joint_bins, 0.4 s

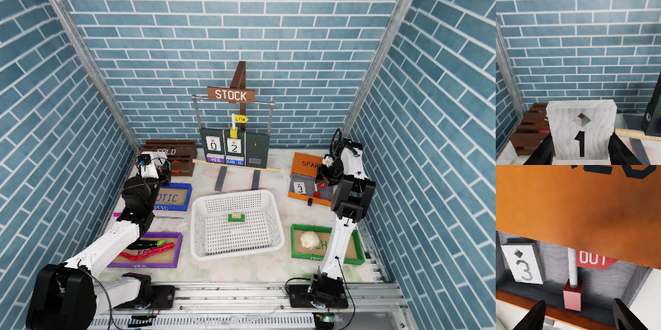R joints -18 137 126 -79 -12 -12, 454 -415 75, 6 20 -98, -10 -97 -21, 64. L joints -7 68 35 33 -8 0, 398 273 290, 100 0 0, 0 -100 0, 51. Camera -126 -51 893, 64 -1 -76, -1 -100 1

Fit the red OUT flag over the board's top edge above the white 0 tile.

127 127 127 130 129 127 175 128 128 128 128 128 128 28
